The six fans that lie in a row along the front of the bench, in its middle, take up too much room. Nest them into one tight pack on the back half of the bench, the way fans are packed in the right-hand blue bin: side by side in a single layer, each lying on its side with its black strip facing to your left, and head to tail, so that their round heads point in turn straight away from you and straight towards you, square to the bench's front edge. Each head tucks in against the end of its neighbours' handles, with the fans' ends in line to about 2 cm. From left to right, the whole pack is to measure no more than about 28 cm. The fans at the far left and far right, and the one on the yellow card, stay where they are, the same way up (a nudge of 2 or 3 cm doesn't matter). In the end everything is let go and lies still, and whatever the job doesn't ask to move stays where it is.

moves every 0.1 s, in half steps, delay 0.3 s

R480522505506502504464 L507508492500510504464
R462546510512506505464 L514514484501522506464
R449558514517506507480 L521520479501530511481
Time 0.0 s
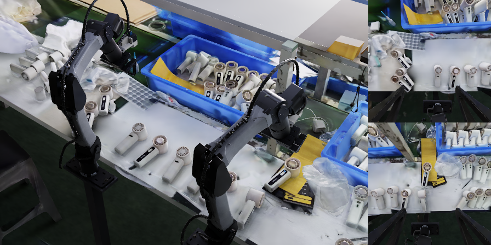C540 R582753519528589537578501438093 L448754623527589537579501439094

R448550521523510506500 L523520473502534513500
R453544527529512504500 L523518473503538512500
R455546531529512506500 L520518472505536511500
R455548531530512507500 L518516473505536511500
R456546533530514507500 L519514471505538511500
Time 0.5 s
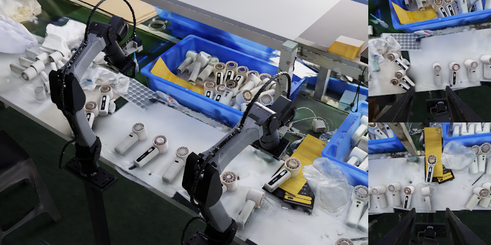C540 R572766519524588540577508436057 L452758620528591531569504427058

R457544535530514507500 L518512473507536510500
R456546533530514507500 L517514472505538511500
R458548532530516507500 L517516472505538511500
R461546530529516508500 L517514472505536511500
R461544530529518508500 L517516472505536511500
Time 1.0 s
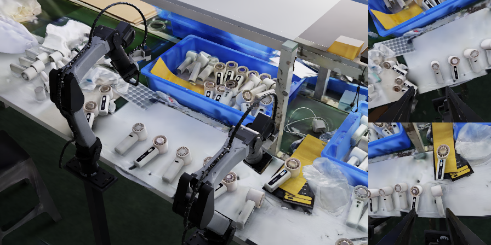C540 R560780522520584550573521435057 L456763615527593526551509414058

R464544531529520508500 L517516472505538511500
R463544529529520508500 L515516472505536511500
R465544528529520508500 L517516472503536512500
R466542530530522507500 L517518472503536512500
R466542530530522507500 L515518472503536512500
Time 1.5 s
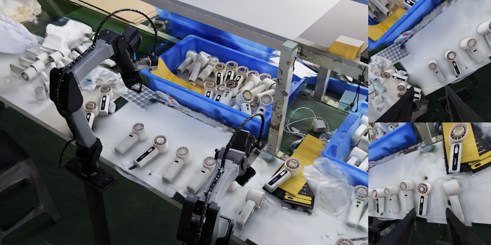C540 R547795525517578560569534436057 L461767610526594520527513405058

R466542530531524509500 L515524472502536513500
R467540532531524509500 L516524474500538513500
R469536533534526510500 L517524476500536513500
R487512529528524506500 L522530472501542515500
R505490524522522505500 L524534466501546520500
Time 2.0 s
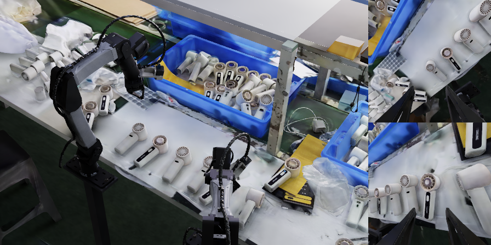C540 R537808527515573566565543437057 L465770605525595517506516401058

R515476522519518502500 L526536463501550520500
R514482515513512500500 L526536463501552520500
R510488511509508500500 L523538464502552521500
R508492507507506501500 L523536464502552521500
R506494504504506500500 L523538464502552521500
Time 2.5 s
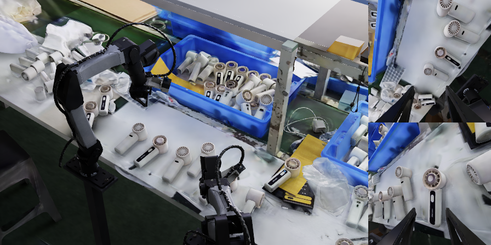C540 R534810530518568572559551437057 L471775600520597512477516404058

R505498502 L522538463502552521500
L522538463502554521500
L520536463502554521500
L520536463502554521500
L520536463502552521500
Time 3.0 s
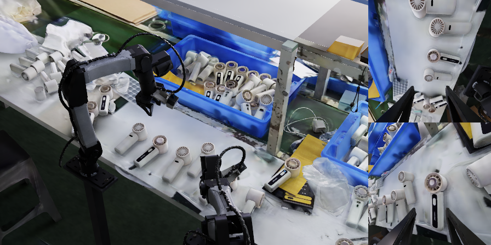C540 R535809531520565573557553437057 L478782593512599508445514418058

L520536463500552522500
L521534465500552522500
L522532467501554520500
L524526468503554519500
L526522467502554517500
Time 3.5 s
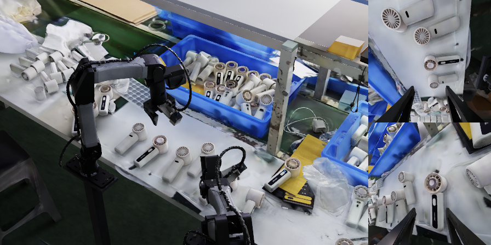C540 R535809531520565573557553437057 L484790585501600506418505443058

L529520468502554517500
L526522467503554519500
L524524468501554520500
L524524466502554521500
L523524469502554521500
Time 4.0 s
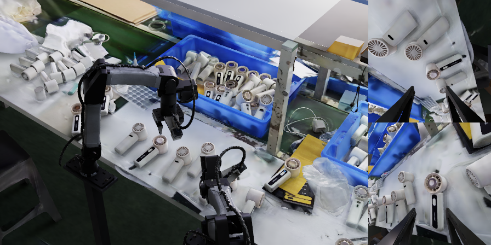C540 R535809531520565573557553437057 L491797578494599509404496474058

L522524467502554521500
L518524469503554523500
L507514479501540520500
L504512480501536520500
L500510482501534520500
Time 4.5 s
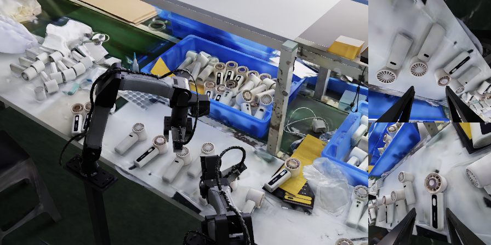C540 R535809531520565573557553437057 L498802572489598513401488503058

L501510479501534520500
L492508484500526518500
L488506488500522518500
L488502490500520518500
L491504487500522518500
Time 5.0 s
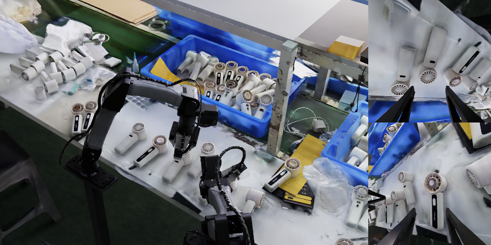C540 R535809531520565573557553437057 L502806569486598517404483523058

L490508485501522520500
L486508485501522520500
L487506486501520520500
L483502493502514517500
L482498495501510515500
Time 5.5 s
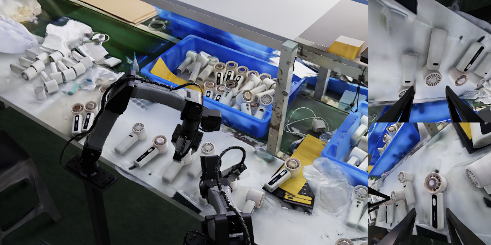C540 R535809531520565573557553437057 L504808567486597519408480533058

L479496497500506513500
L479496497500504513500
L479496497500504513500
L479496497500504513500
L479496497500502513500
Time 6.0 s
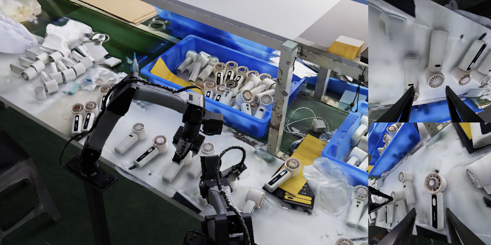C540 R535809531520565573557553437057 L505809566485597520410479537058

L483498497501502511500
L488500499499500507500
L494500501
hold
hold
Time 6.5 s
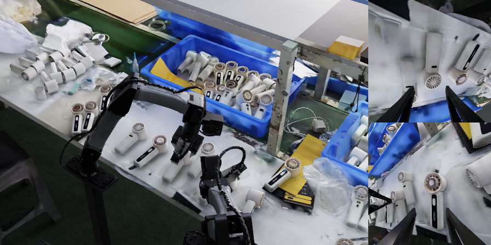C540 R535809531520565573557553437057 L503808565480596520412473538058

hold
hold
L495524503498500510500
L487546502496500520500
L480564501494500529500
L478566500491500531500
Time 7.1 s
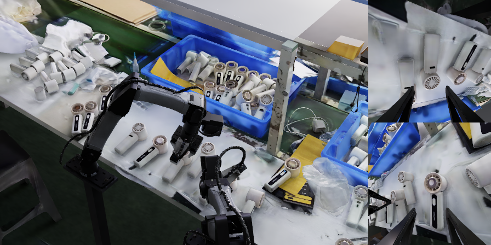C540 R535809531520565573557553437057 L502808565479596520412472539058

L482546500491500522500
L483530502493498512500
L483522502494498505500
L482524500
L480528501
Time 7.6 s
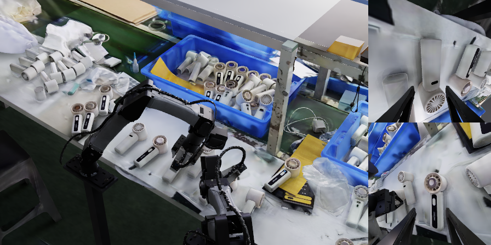C540 R535809531520565573557553437057 L500820566464591519418459540058

L485526501
L489524501
L492522502
L492520502
L492518502
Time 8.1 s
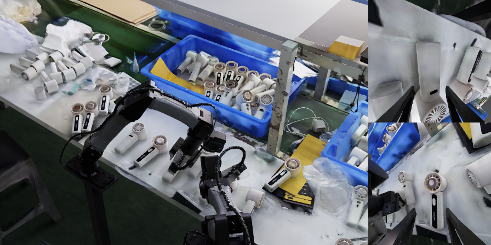C540 R535809531520565573557553437057 L497824566461590518419457541058

L491512500
L493508499
L495504498
L493502499
L493502499
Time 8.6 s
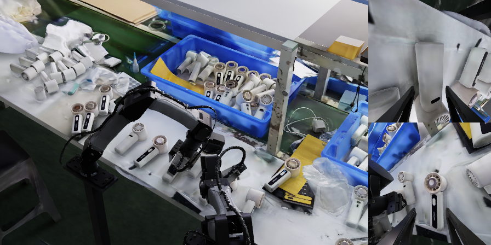C540 R535809531520565573557553437057 L496827567462591518419458541058

L493502499
L495500498
hold
L502494499
L502492499
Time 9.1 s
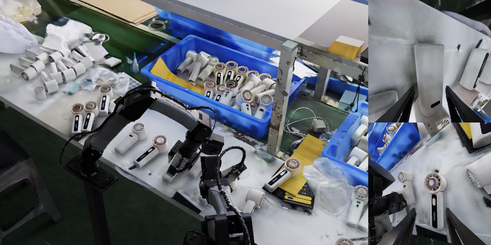C540 R535809531520565573557553437057 L495828567461591517419458541058

L503492501
L503492501
L500496500
L500498500
hold
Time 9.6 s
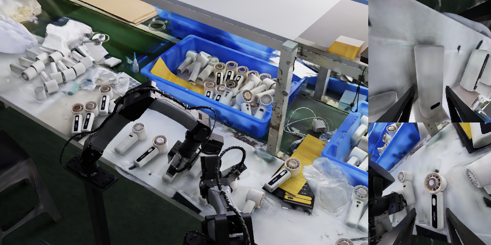C540 R535809531520565573557553437057 L496827567462591516418459541058

hold
hold
L500500500502500499469
L500500500502500499470
L500500500502500499484
L502500499500500500488
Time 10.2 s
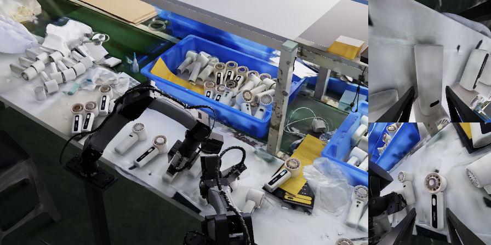C540 R535809531520565573557553437057 L496827567462591516418459541042

L500500500500500500488
L500500500500500500488
L501462502502498499490
L501424502504496498490
L500408504513482491490
L499404507520470486490
L490416512526460485490
L487430515529456486490
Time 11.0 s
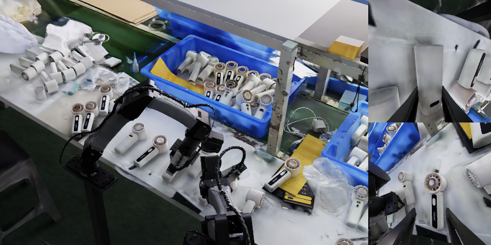C540 R535809531520565573557553437057 L497822567464592516417461539040

L491440522532454484490
L495440527534452483490
L498444537535452481490
L497450544535452481490
L497456553534452479490
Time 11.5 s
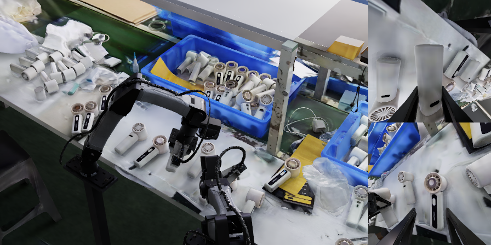C540 R535809531520565573557553437057 L496809569471593522405468507040

L495462558536452478490
L494468565536450478490
L495474567536452478490
L497480566536452478490
L500482567538452477490
